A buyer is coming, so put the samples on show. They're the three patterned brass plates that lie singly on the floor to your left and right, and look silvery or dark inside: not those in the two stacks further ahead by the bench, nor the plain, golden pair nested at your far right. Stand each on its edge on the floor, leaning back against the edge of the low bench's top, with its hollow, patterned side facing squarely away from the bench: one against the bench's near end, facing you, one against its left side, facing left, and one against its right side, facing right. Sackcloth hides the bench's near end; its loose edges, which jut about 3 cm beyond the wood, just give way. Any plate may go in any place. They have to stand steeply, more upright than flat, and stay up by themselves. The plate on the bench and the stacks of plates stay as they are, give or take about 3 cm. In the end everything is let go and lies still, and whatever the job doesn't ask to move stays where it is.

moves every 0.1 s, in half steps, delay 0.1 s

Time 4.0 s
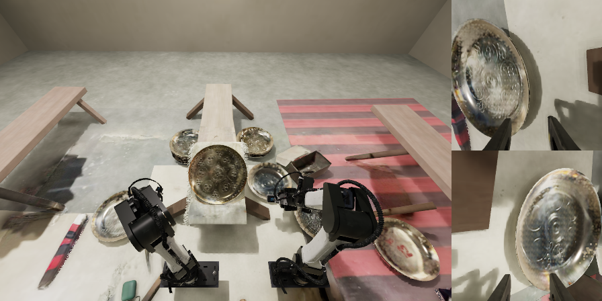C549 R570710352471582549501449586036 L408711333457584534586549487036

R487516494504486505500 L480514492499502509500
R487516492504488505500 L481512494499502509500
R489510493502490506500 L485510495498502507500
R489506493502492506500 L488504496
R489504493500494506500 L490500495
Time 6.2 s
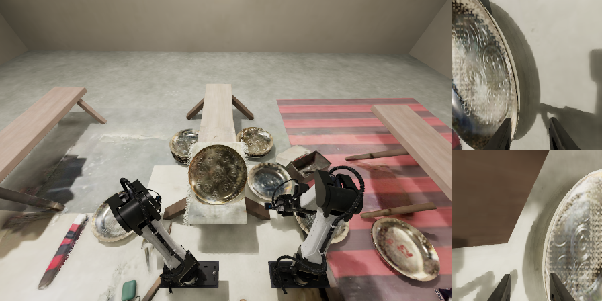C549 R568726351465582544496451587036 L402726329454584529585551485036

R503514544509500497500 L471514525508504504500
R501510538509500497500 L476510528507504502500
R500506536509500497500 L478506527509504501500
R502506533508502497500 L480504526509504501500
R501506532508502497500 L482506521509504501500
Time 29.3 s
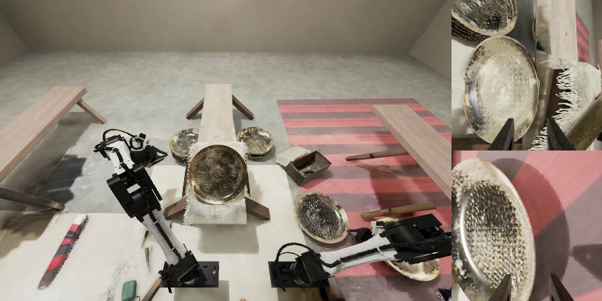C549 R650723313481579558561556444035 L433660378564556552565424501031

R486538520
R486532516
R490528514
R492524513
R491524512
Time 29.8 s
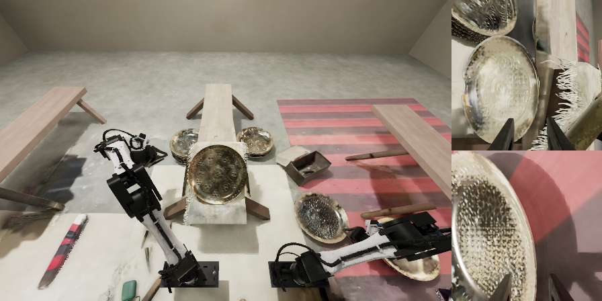C549 R648728315481579558562555444035 L433660378564556552565424501031

R490526512
R490524512
R491518510
R493512509
R496508506
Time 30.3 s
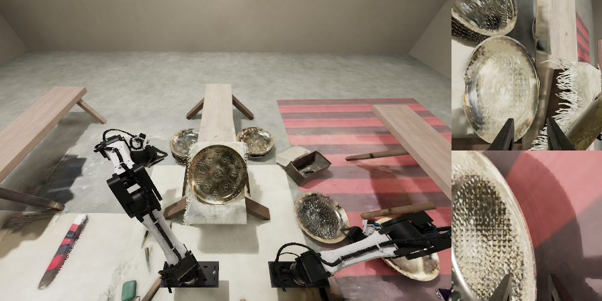C549 R647731316482580558562555444035 L433660378564556552565424501031

R494508506
R493508505
R493508505
R495506504
R499504504
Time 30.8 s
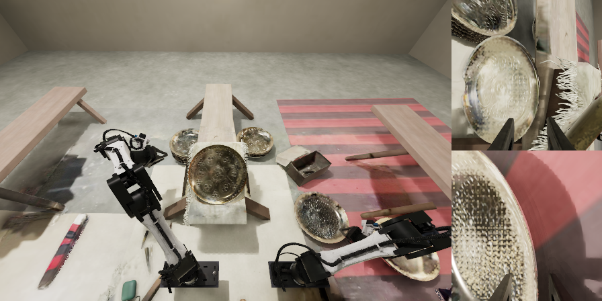C549 R647731317482580558562555444035 L433660378564556552565424501031

hold
hold
hold
hold
hold
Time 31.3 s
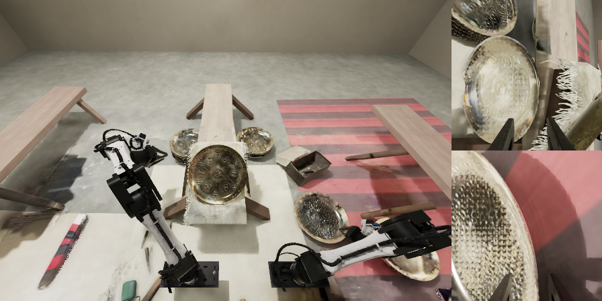C549 R647732317483580558562554444035 L433660378564556552565424501031

R497500499500500500465
R497500499500500500465
R499500498500500500486
R498498501500500500495
R498498501502500499495
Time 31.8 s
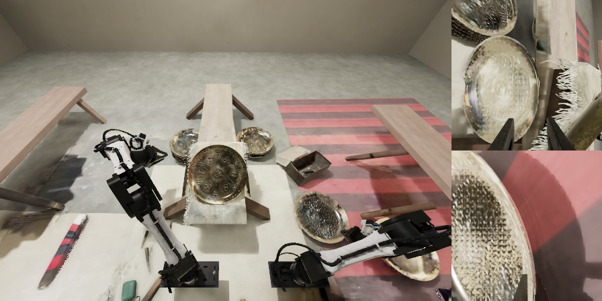C549 R647732317483580558562554443005 L433660378564556552565424501031

R498498501502500499495
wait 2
R491454503499494498495
R482412509499488496495
R462388518494474489495
R450366531495460485495
R437364542496454484495
R426372542498452488495
R419384534497454491495
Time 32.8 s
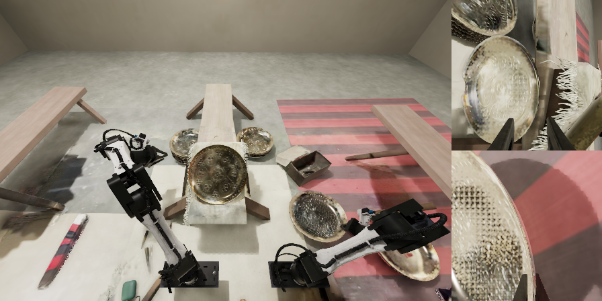C549 R641719321483587547579540453006 L433660378564556552565424501031

R417392528495454491495
R418394526497454491495
R420394525496454489495
R418394521497454486495
R418394519497454486495
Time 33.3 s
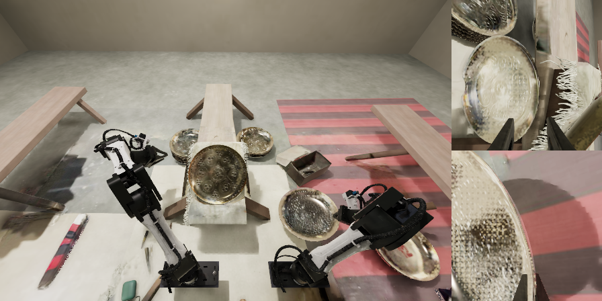C549 R629705328481592535594527480006 L433660378564556552565424501031

R416396514499456485495
R417400511499456485495
R418400509500456483495
R417402507502454482495
R418400504503454480495
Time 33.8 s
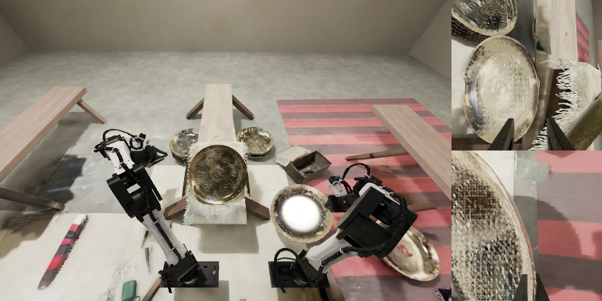C549 R615692334484594529598513511006 L433660378564556552565424501031

R422400503503456480495
R426400501507456478495
R430398500509456478495
R433392503513456476495
R436386504516456475495
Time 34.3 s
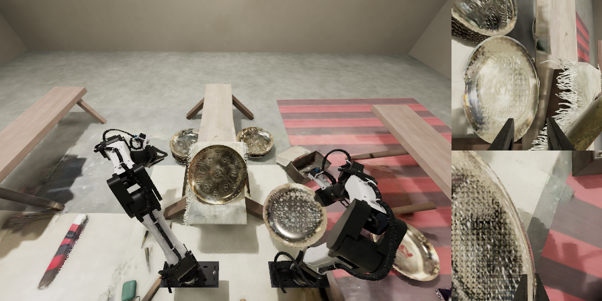C549 R599680336487596526591501542006 L433660378564556552565424501031

R438382505521456475495
R440382505525458474495
R441382500527458475495
R440382498527458475495
R438380495530456476495
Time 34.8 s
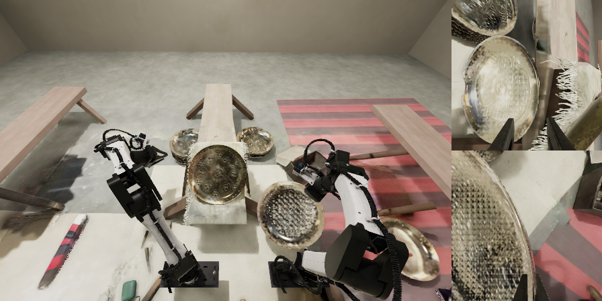C549 R585667338490595530572486568006 L433660378564556552565424501031

R438380493532456478495
R431378485535456479495
R426378478536458481495
R425386476535462485495
R429398475534466488495
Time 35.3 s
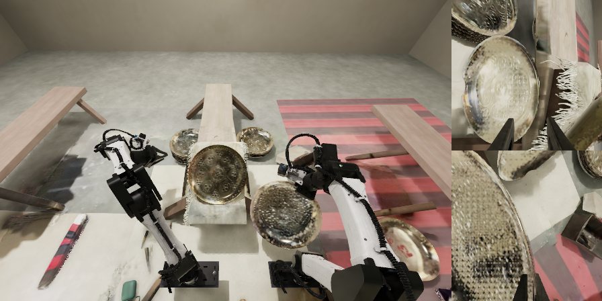C549 R568653335486592537545473585006 L433660378564556552565424501031

R444408482535474490495
R444418482533478490495
R442420481534482494495
R436420481537484495495
R458422490534494500495
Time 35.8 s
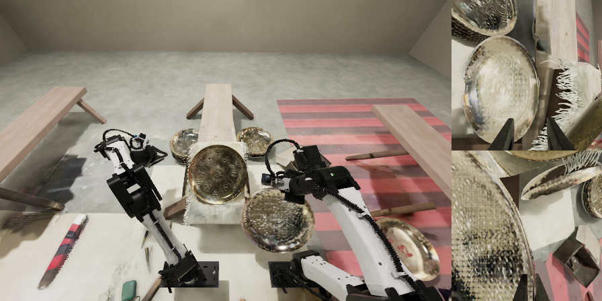C549 R552648328481591538519466592006 L433660378564556552565424501031

R462430488533498503495
R458438485533500503495
R443442478533496503495
R458446485531500508495
R462458495531508510495
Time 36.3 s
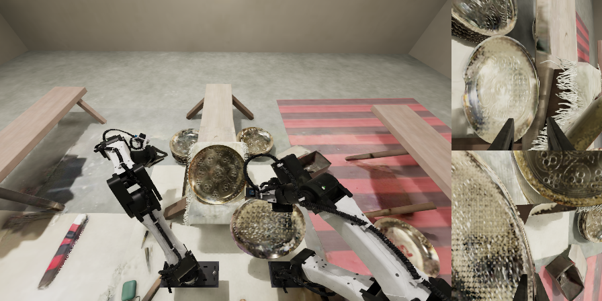C549 R538646320476589538502461592006 L433660378564556552565424501031

R457466499533510509495
R439466497538506512495
R447454511537508519495
R444452520540514524495
R435462521541516525495
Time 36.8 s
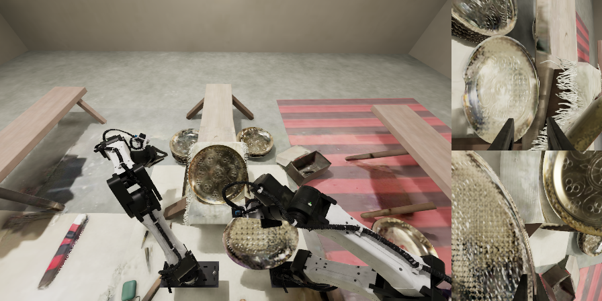C549 R529650312478589539490458590006 L433660378564556552565424501031

R416472514543512525495
R427474520536518529495
R422486520531524533494
R417496517529524534494
R407502508529522534493
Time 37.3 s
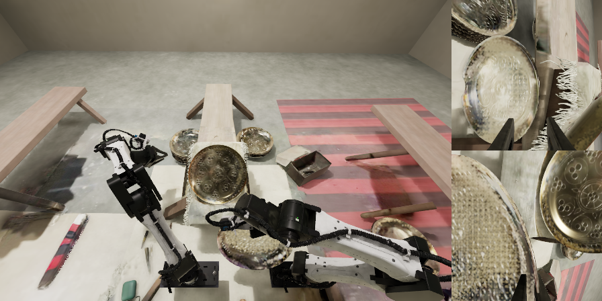C549 R519652309476583551482445582008 L433660378564556552565424501031

R423498511525522534493
R437498514523524534492
R449498518524526532492
R452498520524524530491
R457498522523524528490
